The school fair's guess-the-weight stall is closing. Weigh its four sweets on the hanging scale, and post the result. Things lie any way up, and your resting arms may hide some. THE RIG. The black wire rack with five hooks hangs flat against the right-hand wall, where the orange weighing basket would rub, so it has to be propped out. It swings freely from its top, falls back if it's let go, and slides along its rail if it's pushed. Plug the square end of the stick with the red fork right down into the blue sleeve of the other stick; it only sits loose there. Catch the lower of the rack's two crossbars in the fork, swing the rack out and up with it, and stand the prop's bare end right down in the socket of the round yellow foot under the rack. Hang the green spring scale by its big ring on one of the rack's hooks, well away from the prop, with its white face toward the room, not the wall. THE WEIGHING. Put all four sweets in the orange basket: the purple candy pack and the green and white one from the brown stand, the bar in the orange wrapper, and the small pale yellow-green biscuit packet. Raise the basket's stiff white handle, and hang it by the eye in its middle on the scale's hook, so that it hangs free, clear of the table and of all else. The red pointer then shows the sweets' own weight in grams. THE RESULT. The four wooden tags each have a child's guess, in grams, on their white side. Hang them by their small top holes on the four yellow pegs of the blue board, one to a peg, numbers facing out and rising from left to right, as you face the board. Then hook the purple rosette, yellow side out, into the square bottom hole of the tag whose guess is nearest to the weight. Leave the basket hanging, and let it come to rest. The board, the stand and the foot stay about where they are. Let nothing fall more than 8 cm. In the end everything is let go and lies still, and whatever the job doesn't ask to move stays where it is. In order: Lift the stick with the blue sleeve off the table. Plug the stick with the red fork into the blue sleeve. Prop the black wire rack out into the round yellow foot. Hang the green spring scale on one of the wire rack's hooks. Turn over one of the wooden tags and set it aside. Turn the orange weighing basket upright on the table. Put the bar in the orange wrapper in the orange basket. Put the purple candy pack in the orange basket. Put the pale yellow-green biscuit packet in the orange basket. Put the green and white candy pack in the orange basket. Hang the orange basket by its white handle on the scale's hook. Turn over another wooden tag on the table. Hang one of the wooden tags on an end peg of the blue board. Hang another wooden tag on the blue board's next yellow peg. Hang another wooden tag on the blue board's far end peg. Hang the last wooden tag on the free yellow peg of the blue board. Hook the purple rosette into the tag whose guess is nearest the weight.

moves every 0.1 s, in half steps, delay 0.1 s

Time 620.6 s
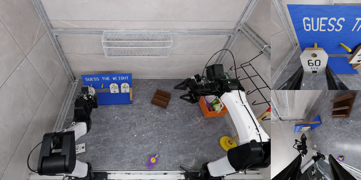C550 R557643368429560537552580471064 L436676393496521598600499504051

L504498501
L504498501
L504498501
hold
hold
hold
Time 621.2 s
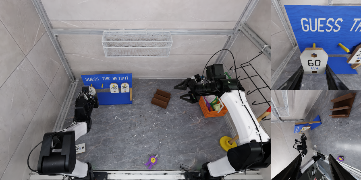C550 R557643368429560537552580471064 L437676393497521598600499503051

L497500503
L497500505
L498502508
L498504508
L498504508
L496502509
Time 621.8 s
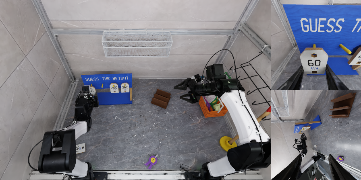C550 R557643368429560537552580471064 L436676394497521598600499503051

L497500505
L497500503
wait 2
L498502506
L499504512
L500504516
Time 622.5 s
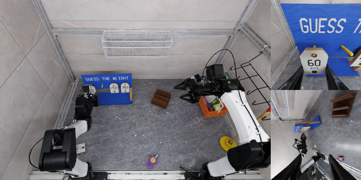C550 R557643368429560537552580471064 L436676396497521598600499503051

L500504516
L500504516
L500504516
L501502511500498500514
L501502504500498500511
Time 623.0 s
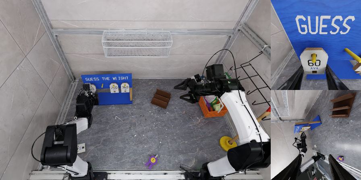C550 R557643368429560537552580471064 L436677399497521598600500504051

L502500501500500500510
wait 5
L498498477
L498494454
L497494425495498495500
L496498404490496491500
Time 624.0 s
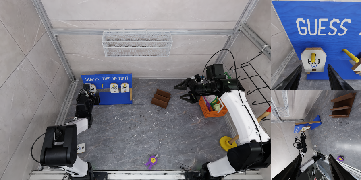C550 R557643368429560537552580471064 L437675395496519598600500504062

L495508424488496491500
L487540449478490482516
L482572466466488472516
L476592467458482464509
L472588464456478462500
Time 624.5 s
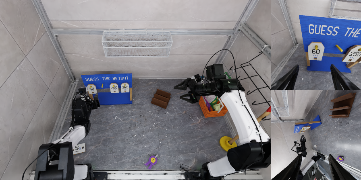C550 R557643368429560537552580471064 L435675386494527596599489509077

L473576462459476460500
L473562460461474459500
L474552458465472460500
L475550454465470462500
L478554449465468462500
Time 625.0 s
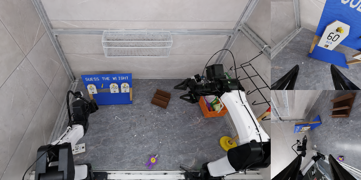C550 R557643368429560537552580471064 L431686382490548587591469527077

L478554442462468463500
L479552439462466463500
L478548434464464466500
L481546431464462466500
L482546427463460467500
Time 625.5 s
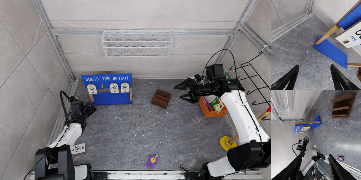C550 R557643368429560537552580471064 L427693374487565575576458550077

L483542423463460467500
L484540419463458469500
L486538413463458469500
L489536410460458471500
L490534404460456473500
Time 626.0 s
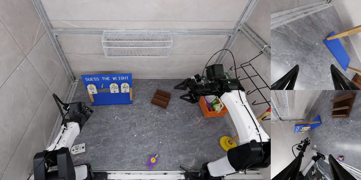C550 R557643368429560537552580471064 L424698365485579559553456572077

L493532403459456475500
L494530397459454477500
L495526393459454477500
L496522389456452478500
L499518386456452478500
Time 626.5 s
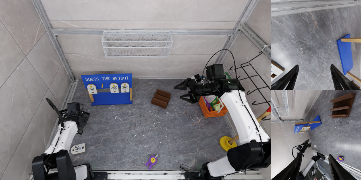C550 R557643368429560537552580471064 L422700354485590541526463589077

L502516383456452480500
L503514379455452482500
L506508375453450483500
L508504374452450485500
L510504374452452487500
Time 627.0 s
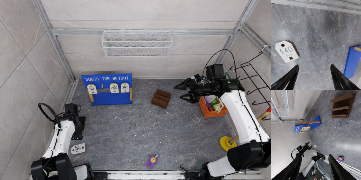C550 R557643368429560537552580471064 L422700341486597522497478597077

L510508376454456488500
L509510389457464491500
L508518409465476493500
L507526427472486497500
L506532438476492498500
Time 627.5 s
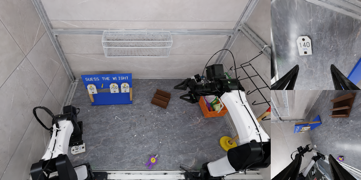C550 R557643368429560537552580471064 L421701332488599508478489597077

L506536439476494498500
L505536441476496496500
L504534445478496496500
L506536446478496496500
L509538444476498496500
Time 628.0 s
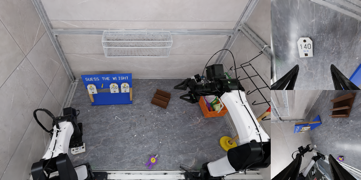C550 R557643368429560537552580471064 L421704330488599508476490596077

L509532444476498496500
L509526444476498496500
L509522444476498496500
L510522445476498496500
L511522443476498496500
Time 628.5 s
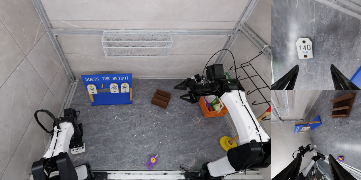C550 R557643368429560537552580471064 L421705331488599508476489596077

L511522443474498495500
L510516447476500496500
L506508460482500497500
L506504470488500499500
L505502481492500498500
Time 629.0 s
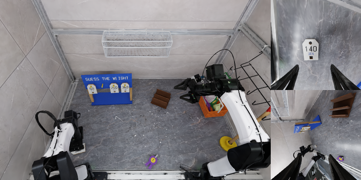C550 R557643368429560537552580471064 L422708325489599500475498597077

L503500490
hold
hold
hold
L499498504
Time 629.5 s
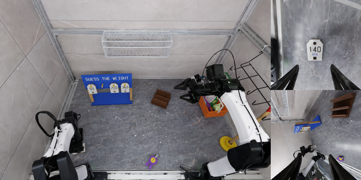C550 R557643368429560537552580471064 L422708323489599497475500597077

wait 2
L501500504
L501500504
L501500504
L501498504
L499516502
L498534501
L498532499
L498534499
L497532505
L498530501
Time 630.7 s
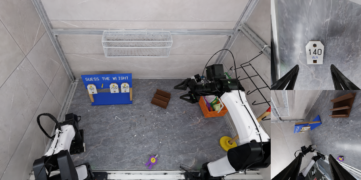C550 R557643368429560537552580471064 L422713323489599498475499597077

L498528501
L497524503
L498526501
L498520499
L498520499
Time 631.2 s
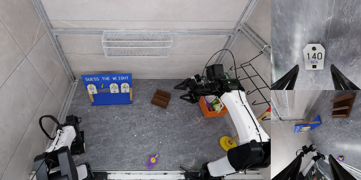C550 R557643368429560537552580471064 L421717323489599498475499597077

L498520499
L501526498
L501522498
L501516498
L500510500
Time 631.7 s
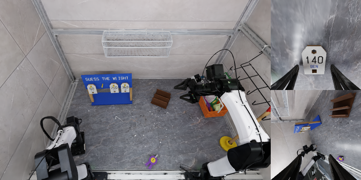C550 R557643368429560537552580471064 L421720323489599499475499597077

L501508498
L501508496
L502508494
L502506494
L503504497
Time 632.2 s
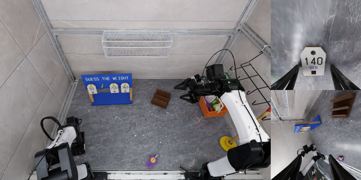C550 R557643368429560537552580471064 L421720323489599498475499597077

hold
hold
L502500501498500499460
L500500500498500499460
L500500500500500500460
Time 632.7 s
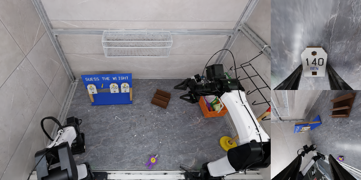C550 R557643368429560537552580471064 L421721323489599498475500597051

L499498502500500500460
L501498502500500500460
L499498502500500500460
L499498502
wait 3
L500486500
L502474501
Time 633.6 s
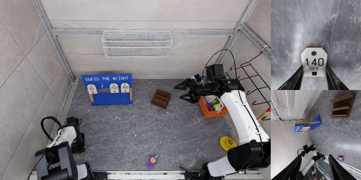C550 R557643368429560537552580471064 L421721323490599497475500597051

L501454502
L501440504
L501434502
L503436495
L505458489
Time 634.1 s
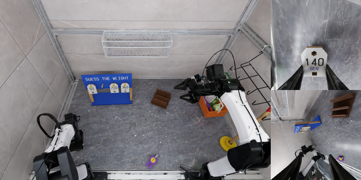C550 R557643368429560537552580471064 L420711324489599499475499597051

L505476489
L504490491
L503492497
L502492501
L501492502
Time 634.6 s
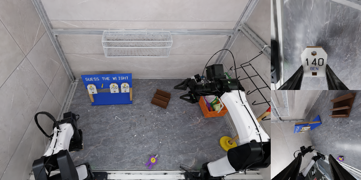C550 R557643368429560537552580471064 L421709322490599496475501597051

L501492504
L499492504
L499496504
hold
hold
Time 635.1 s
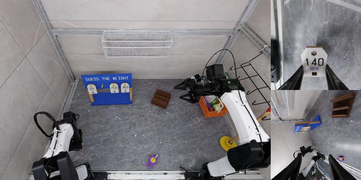C550 R557643368429560537552580471064 L421708323489599498475500597051

hold
L498504516505510503490
L496508532511518507490
L494512554518530511490
L490516568523540514490
L490518576524546519490
L490520578525548521490
L491516582524548525490
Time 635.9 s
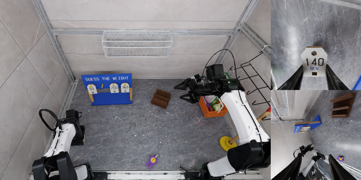C550 R557643368429560537552580471064 L422709334485598514497486599051

L490512584528548528490
L493506587530546529490
L493502587529546530490
L497496588531546531490
L499490589533546533490
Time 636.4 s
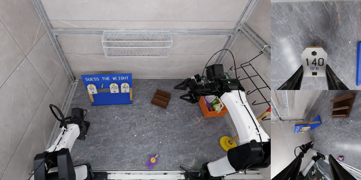C550 R557643368429560537552580471064 L424710348480592533527472592051

L502486585534544534490
L504480586536542536490
L509474585536542536490
L510468586537540539490
L513460584539540539490
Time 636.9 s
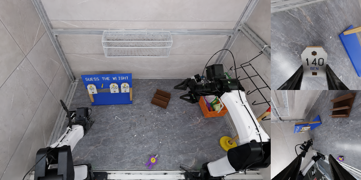C550 R557643368429560537552580471064 L428708361479582554556465575051

L516456581541538540490
L519450577543536540490
L522446574545534541490
L525438571545534541490
L526432567547532541490
